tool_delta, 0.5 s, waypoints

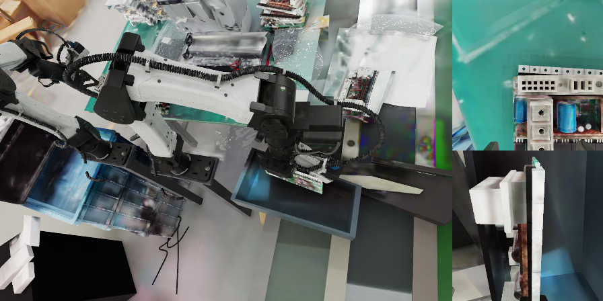R -51 585 208, -6 99 -11, -47 -12 -88, 7. L -728 586 636, 24 91 34, 82 0 -57, 52. Camera 668, -29 87 41, 95 32 0

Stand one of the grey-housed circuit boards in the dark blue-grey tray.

R506496524500500501493 L493506512499499499500
